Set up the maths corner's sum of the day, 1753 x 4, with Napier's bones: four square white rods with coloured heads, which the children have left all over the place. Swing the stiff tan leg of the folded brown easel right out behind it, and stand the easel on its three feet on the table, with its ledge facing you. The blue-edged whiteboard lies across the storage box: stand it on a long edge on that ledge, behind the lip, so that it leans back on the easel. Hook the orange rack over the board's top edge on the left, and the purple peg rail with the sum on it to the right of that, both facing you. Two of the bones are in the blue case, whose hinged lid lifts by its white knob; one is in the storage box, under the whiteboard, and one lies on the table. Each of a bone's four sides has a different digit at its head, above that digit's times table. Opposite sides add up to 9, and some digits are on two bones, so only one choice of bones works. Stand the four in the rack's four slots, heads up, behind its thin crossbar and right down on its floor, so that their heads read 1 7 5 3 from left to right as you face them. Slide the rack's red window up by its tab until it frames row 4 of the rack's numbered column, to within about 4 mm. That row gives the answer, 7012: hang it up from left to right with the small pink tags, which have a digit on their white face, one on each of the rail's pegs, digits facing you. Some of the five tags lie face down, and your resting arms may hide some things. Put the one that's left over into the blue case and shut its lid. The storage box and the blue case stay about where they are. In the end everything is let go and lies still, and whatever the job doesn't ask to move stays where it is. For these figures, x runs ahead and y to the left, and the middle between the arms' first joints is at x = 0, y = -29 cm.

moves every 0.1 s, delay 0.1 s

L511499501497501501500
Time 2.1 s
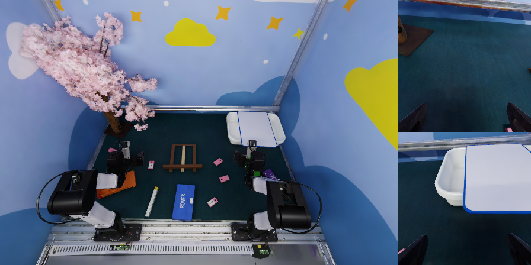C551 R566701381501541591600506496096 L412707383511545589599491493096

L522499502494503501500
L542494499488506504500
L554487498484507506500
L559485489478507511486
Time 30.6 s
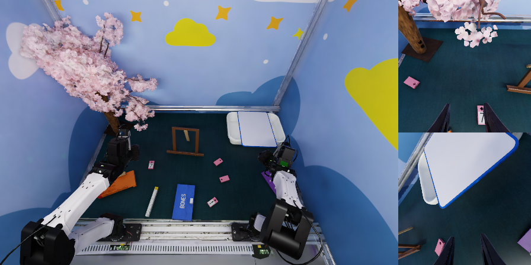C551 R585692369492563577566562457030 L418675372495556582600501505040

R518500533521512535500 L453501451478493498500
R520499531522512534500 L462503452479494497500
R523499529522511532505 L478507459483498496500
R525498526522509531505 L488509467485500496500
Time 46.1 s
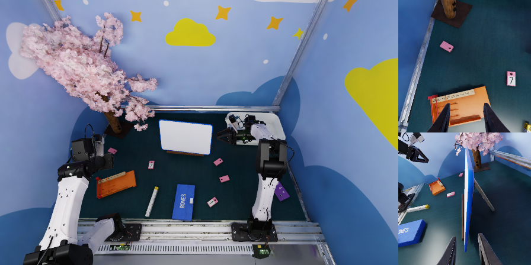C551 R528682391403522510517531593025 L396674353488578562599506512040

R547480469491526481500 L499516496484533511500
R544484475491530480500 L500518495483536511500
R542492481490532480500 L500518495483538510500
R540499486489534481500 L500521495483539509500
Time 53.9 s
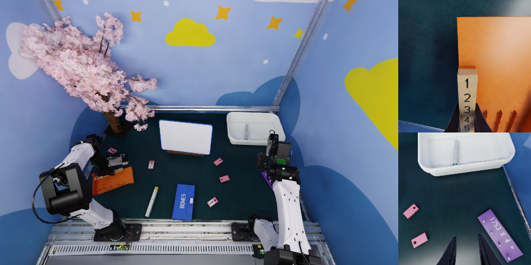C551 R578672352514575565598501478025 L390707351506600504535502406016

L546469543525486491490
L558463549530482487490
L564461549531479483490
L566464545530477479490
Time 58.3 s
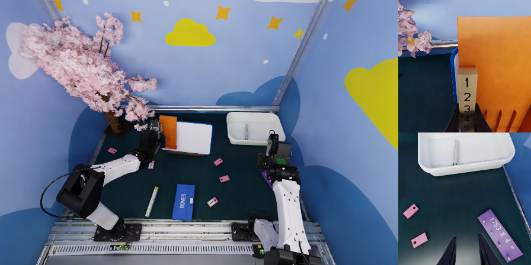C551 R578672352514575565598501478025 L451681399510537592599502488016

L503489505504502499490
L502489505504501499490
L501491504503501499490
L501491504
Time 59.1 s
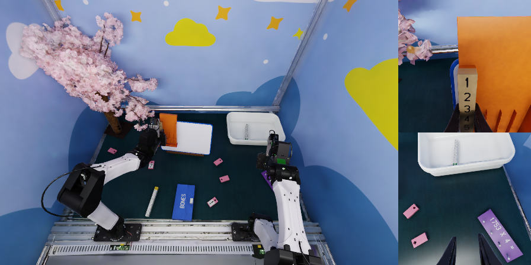C551 R578672352514575565598501478025 L451678401512534593599501487016

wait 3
L500505499
L500509499
L500513499
L500517497
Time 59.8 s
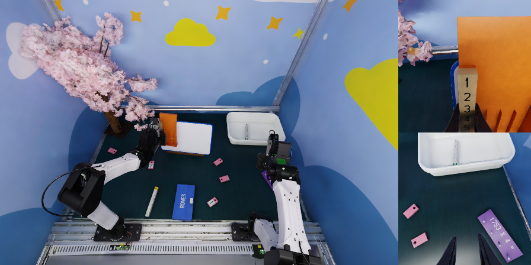C551 R578672352514575565598501478025 L452678401512533594599501487016

L499520495
L498522493
L499523491497501501490
L499522490497501501490
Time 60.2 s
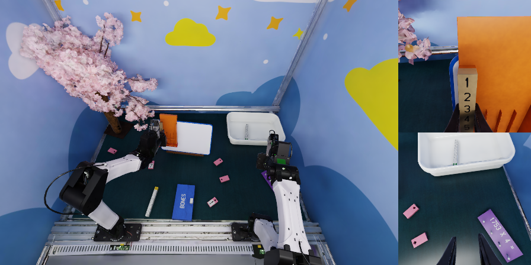C551 R578672352514575565598501478025 L451680401512531594599500487016

L499518491497500501490
L500513493
L500509495
L500509495
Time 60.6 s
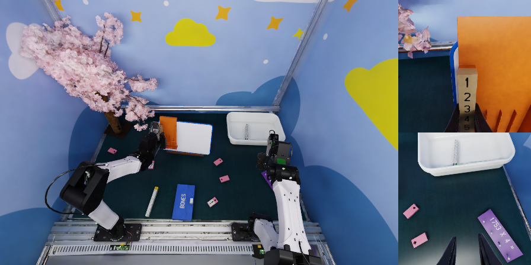C551 R578672352514575565598501478025 L451683400512533594599501487016

L500509495
L500508496
L500505497
L501503498
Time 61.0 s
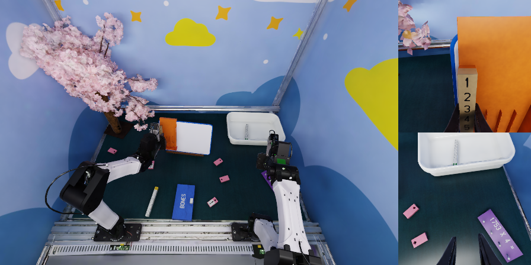C551 R578672352514575565598501478025 L450685399512534593599501487016

L501502499
hold
hold
hold
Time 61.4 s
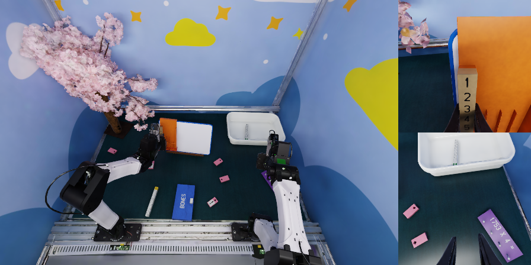C551 R578672352514575565598501478025 L451685399512534593599501487016

L500500500500500500523
L500500500500500500523
L500500500500500500519
hold
L499503499
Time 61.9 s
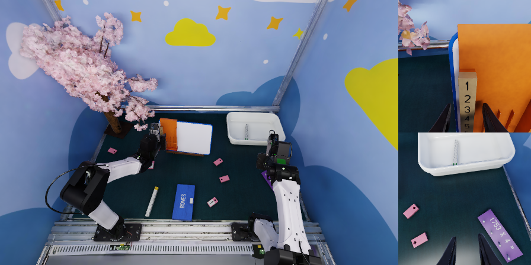C551 R578672352514575565598501478025 L451684399512533594599501487038

L499503499
L498499490
L497496480
L494492473
L492485471
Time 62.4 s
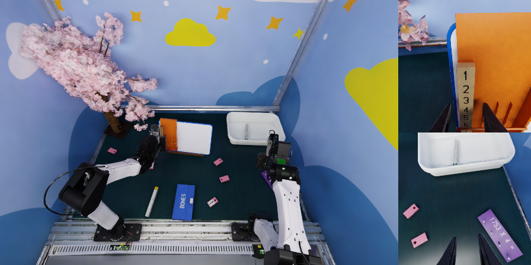C551 R578672352514575565598501478025 L451686396513535593599502486038

R504506499495498499500 L478484474496497500500
R508512497491496498500 L466489475491495500500
R516523495483490497517 L449492467485494501500
R522528493478486497517 L437496458480493501500
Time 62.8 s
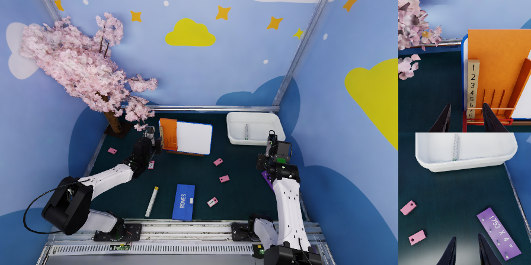C551 R579675351513578561598498481029 L445679388511535593599500488038

R528534493474480497530 L433500448476494501500
R529539492473475497522 L435505442473495501500
R532544489472472498532 L439507440471494501500
R533547486472470498521 L441504439472493501500
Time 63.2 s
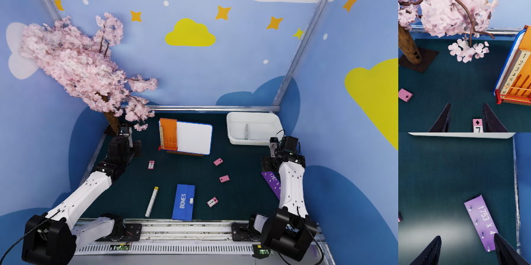C551 R590687349509592538600493495068 L420673376499550587600499502038

R533545482473471499515 L448503440473492500500
R532544478474471500505 L453503441475492499500
R526535478479476500500 L469504451479495498500
R520527479483480500500 L481505459483497497500
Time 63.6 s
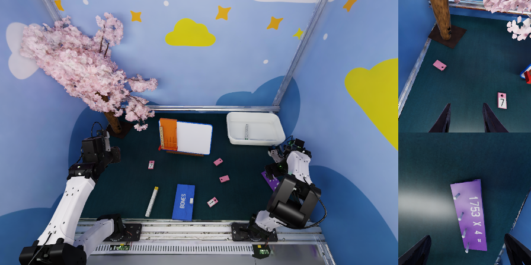C551 R601702345502599513598495521088 L400671362486567573598501518038

R510514485489487500500 L496504472488501498500
R505506490493492500500 L503502482493503498500
R502502493495496501500 L504498489497503499500
R501502494496498502500 L503495493
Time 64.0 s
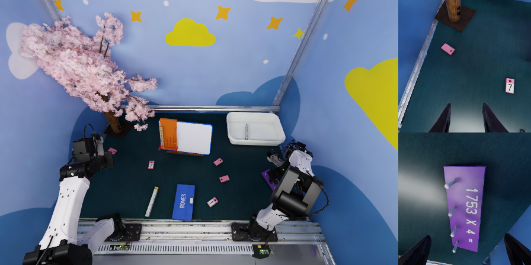C551 R604707342502600504594496534088 L396673355486575565598501520038

R501502494496499502500 L502494495
R500502494496499502500 L502493495
R500501494497500502500 L501494497
R499501496 L501496498
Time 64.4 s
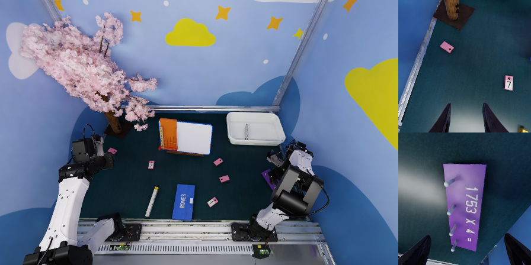C551 R605708342502600502593497536088 L397673354487575564598501519038

R499500497
hold
hold
hold
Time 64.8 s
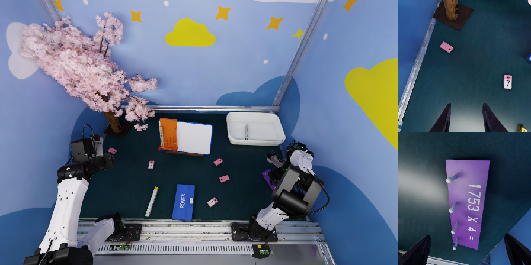C551 R604708340501600500593499536088 L397672353487575564598501518038

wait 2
R500512501
R500524501
R500534500
R499539499
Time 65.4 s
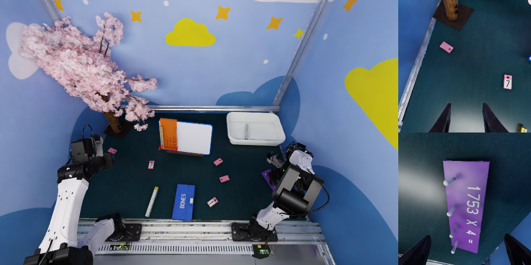C551 R605711341501600500593499536088 L397672353487575564598501518038

R500531501
R502523504
R502514504503500498500
R501509502
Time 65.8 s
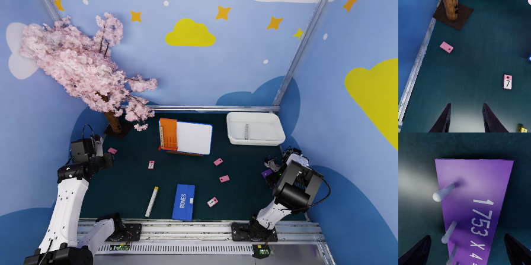C551 R604719340500600499594500535088 L397672353487575564598501518038

R499507499
R498506498
R497505497
R497505497
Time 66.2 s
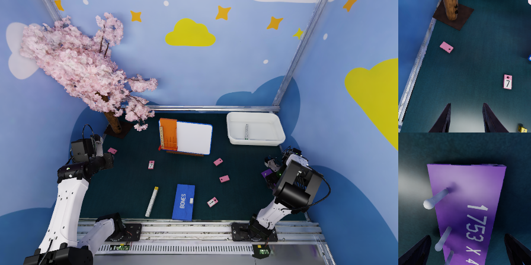C551 R605720341502600501594498535088 L397672353487575564598501518038

R497504497
R499502499
hold
hold
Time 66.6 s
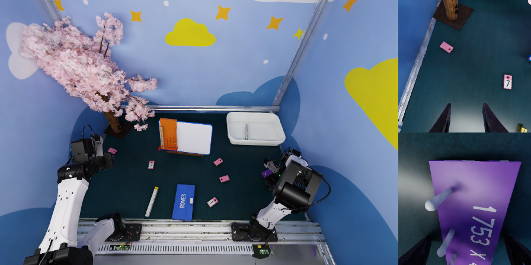C551 R604721340501600501594499535088 L397672353487575564598501518038

hold
hold
R499499500500500500460
R499499500500500500460
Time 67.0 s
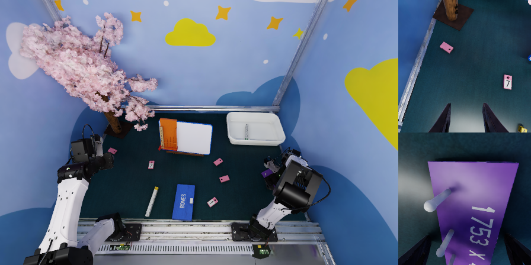C551 R605721341501600501594498535078 L397672353487575565598501518038

R499499500500500500460
R499499500500500500460
R499499500500500500460
R500499500500500500460
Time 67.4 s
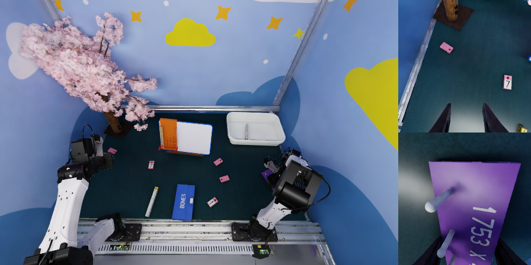C551 R604721341501600501594499535058 L397672353487575565598501518038

R500493500
R500486500
R500476500
R501466502
R503465504
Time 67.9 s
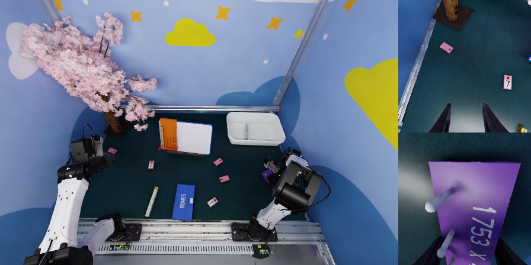C551 R604719340500600499594500535058 L397672353487575565598501518038

R502470503
R500481500
R499488499
R500491500
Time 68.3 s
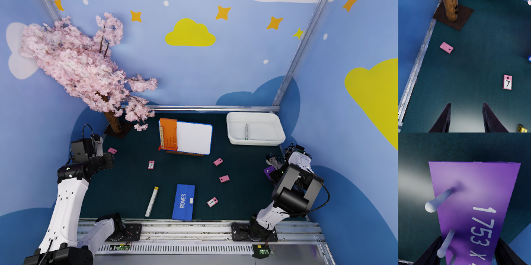C551 R604712340501600500594499535058 L397672353487575565598501518038

R502491502
R503491504
R503491505
R503493505
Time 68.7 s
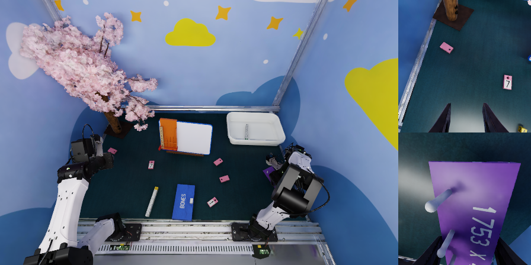C551 R604712340500600499594500535058 L397672353487575565598501518038

R502496503
hold
hold
hold
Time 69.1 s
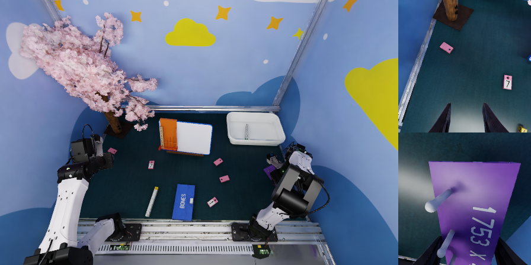C551 R604710340501600501593499535058 L397672353487575565598501518038

R498490501499500501490
R495480501499499501490
R481468504497493502490
R465461505495488503490
R446458510494480503490
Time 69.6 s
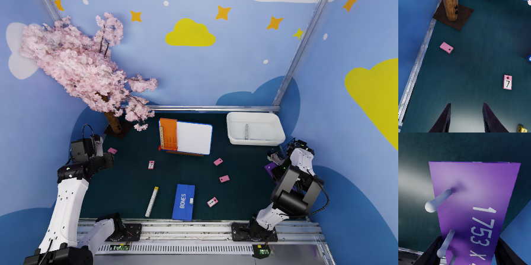C551 R603703343501600501592498539058 L397672353487575565598501518038

R437459511493476502490
R433463514495474499490
R434465516497473496490
R439467520502474494490
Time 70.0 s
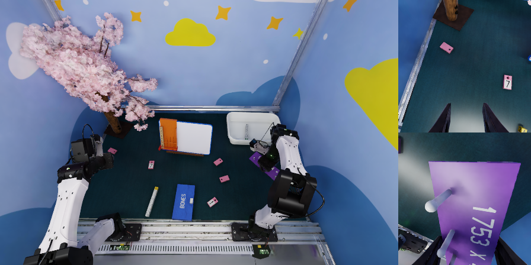C551 R582689352502600501576498565058 L397672353487575565598501518038

R442467524506475492490
R445470529510477491490
R445472534513479491490
R446475538515482491490
